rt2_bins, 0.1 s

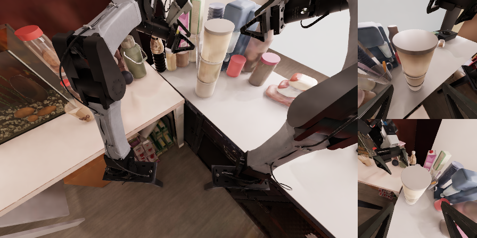R 392 -193 381, 58 66 -48, 80 -58 15, 91. L 436 -6 303, 13 -91 -40, -99 -15 4, 92. Camera -75 -1 563, 51 5 -86, 6 -100 -3

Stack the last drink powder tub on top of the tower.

0 128 128 128 128 128 128 0 128 128 128 128 128 128 0
